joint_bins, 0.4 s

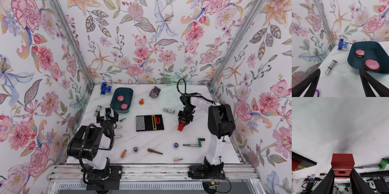R joints 12 116 83 -70 -11 37, 301 -203 51, -27 14 -95, -45 -89 0, 32. L joints -6 91 9 77 -23 11, 349 336 134, 95 31 -8, 29 -93 -24, 94. Camera -124 71 882, 63 -1 -77, 0 -100 1

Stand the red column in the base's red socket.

128 128 128 130 126 127 0 128 128 128 128 128 128 255
